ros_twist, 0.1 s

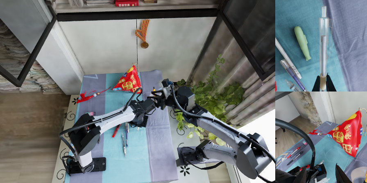R 288 -61 228, 52 82 -25, 73 -58 -36, 45. L 195 14 61, 5 -7 -100, -33 -94 5, 9. Camera -95 32 933, 51 -3 -86, -8 -100 -1

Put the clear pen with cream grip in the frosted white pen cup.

right_twist: {linear: {x: 0.000, y: 0.000, z: 0.000}, angular: {x: 0.00, y: 0.00, z: 0.00}}
right_gripper: {position: 0.046}
left_twist: {linear: {x: 0.025, y: 0.077, z: 0.049}, angular: {x: -0.17, y: -0.33, z: 0.01}}
left_gripper: {position: 0.000}
